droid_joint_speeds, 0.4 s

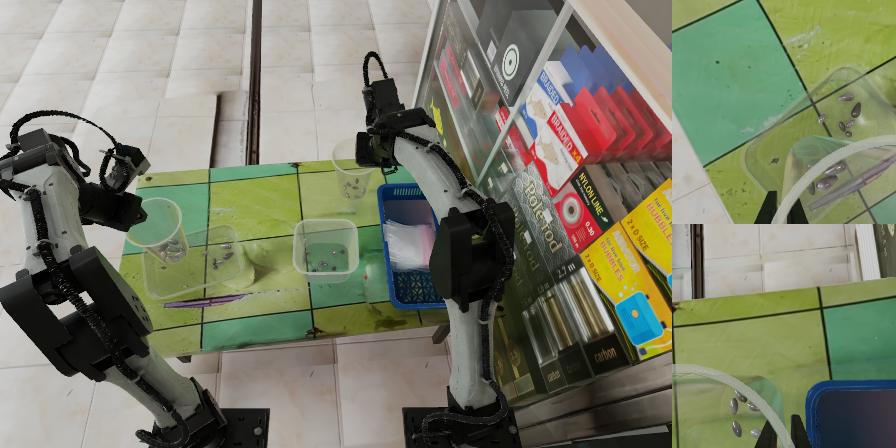R joints 17 126 120 -52 6 16, 533 -85 157, 53 6 -85, 1 -100 -6, 8. L joints 33 104 95 -69 23 50, 358 382 178, 38 -22 -90, -36 -93 7, 6. Camera -80 17 825, 54 -2 -84, -1 -100 2

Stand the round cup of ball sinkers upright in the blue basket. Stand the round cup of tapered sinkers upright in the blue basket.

[-0.62, -0.31, -0.34, 0.00, -0.45, -0.70, 1.00, -0.76, -0.45, -0.22, 0.05, -0.23, -0.77, 1.00]
